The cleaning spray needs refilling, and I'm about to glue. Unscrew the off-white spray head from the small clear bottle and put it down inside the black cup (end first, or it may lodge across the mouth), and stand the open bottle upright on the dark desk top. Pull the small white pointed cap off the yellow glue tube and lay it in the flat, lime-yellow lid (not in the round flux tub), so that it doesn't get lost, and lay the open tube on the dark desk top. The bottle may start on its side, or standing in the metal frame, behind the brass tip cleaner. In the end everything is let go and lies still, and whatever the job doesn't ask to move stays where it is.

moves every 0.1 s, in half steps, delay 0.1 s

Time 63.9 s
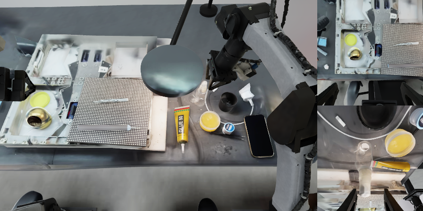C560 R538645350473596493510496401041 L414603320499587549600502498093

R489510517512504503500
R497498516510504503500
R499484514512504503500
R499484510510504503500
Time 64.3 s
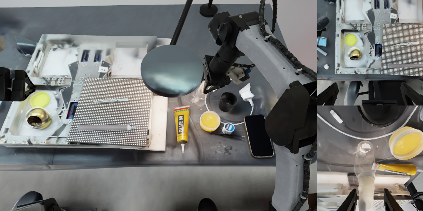C560 R537649351473596495509497400041 L414603320499587549600502498093

R500484506508502501500
R502484504508502501500
R502482502506502500500
R502484500
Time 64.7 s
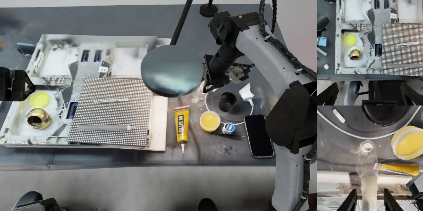C560 R537648352472596497509499400041 L414603320499587549600502498093

R502486502
R502494500
hold
hold
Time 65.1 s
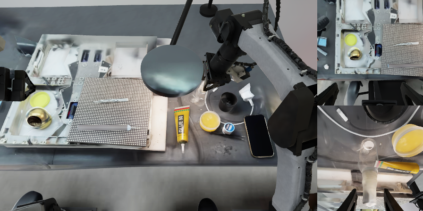C560 R537646352472596499508501400041 L414603320499587549600502498093

hold
R500502500500500500460 L514506499506504496472
R500502500500500500460 L528510496511510493472
R502494500500500500482 L569520493527522486486
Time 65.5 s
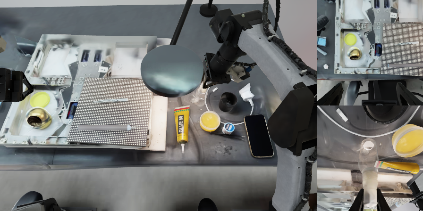C560 R537647352472596499508501400018 L415606319501588547600500497066

R504486498500500500483 L601518494546532478500
R512458495500500500483 L631520494560540471500
R519430489500500500483 L644512505571544463500
R533408464 L651508514577546460500
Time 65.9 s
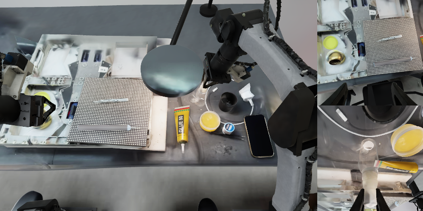C560 R537642352471596500508502400018 L433616313521577560597492476066

R545408435 L653504520578546456500
R563426391492498497490 L653494518580544454500
R571438363494498498490 L653484518580542452500
R578462350494496498490 L654474512574534454500
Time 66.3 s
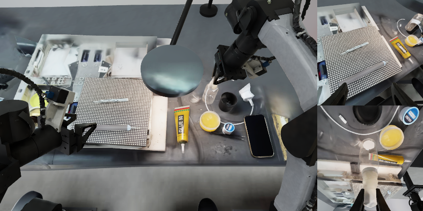C560 R545629339472596500507502400018 L458628309553552567583486446066

R580476356 L650466510570524455500
R578502370 L644456503559512461500
R576520380 L638452501553502462500
R562546403500494500490 L634450503547494462500
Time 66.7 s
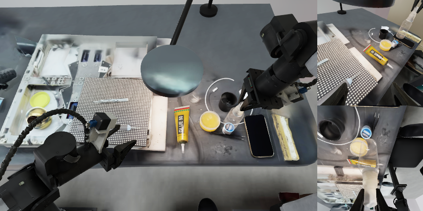C560 R558627314472596499505500400018 L484637304572533561567490426066

R550560426502492500490 L630454500541490461500
R531572458502492502490 L627454498539490459500
R519574483504492502490 L627448496538492455500
R510566505506492502490 L629448498534494452500
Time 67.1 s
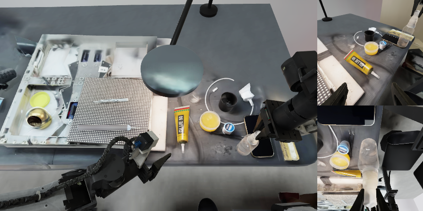C560 R565638301473596496506498400018 L507648299575527560563498422066

R503558514508494501490 L634448501532496452500
R501540518508496501490 L632460504528498456500
R501528518508496501490 L626482504523500462500
R501514516506496500490 L618504503518502469500
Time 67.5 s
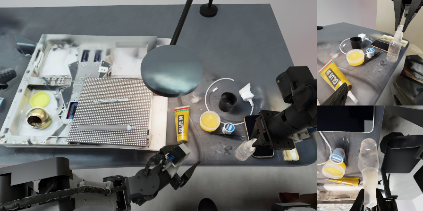C560 R566646301472596497507499400018 L528654297579515560561500420066

R499506512 L616520501516504475500
R499502508 L610526499514506479500
R500502504 L606530498513506483500
R502502504 L585524497511506485500
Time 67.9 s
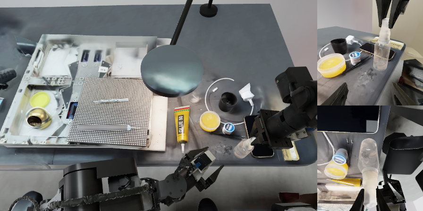C560 R566646303472596499507501400018 L547664297581508557558500418066

R500502502 L564516497509506489500
L538502497507504490500
L524490498507502490500
L516484495505502490500
